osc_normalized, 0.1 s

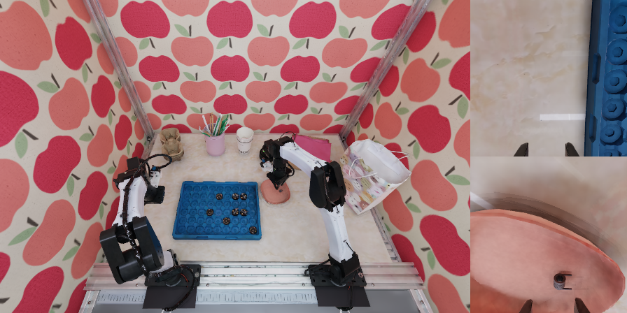R 366 -133 47, -18 -12 -98, 61 -79 -1, 28. L 258 395 113, 24 0 -97, -2 -100 0, 26. Camera -128 80 875, 63 0 -78, 0 -100 0

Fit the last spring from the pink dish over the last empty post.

[0.000, -0.002, -0.002, 0.000, 0.000, 0.000, 0.40, 0.000, 0.000, 0.000, 0.000, 0.000, 0.000, 0.44]
